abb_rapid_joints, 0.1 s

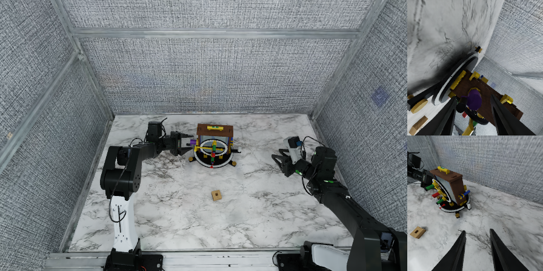R joints -6 70 34 9 -37 -16, 357 -239 179, 77 52 -37, 56 -83 0, 39. L joints -5 124 75 8 56 -89, 488 118 89, 35 -86 -36, 63 -7 78, 57. Camera -119 60 885, 63 0 -78, -1 -100 0
T_ROB_R: MoveAbsJ [-5.7,69.7,34.3,8.7,-36.8,-16.5], vmax, fine, tool0;
T_ROB_R: g_MoveTo 39.0;
T_ROB_L: MoveAbsJ [-5.2,123.9,75.2,8.4,55.7,-88.8], vmax, fine, tool0;
T_ROB_L: g_MoveTo 57.3;

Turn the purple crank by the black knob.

T_ROB_R: g_MoveTo 39.8;
T_ROB_L: MoveAbsJ [-4.9,124.5,74.7,8.7,55.1,-89.7], vmax, fine, tool0;
T_ROB_L: g_MoveTo 56.4;
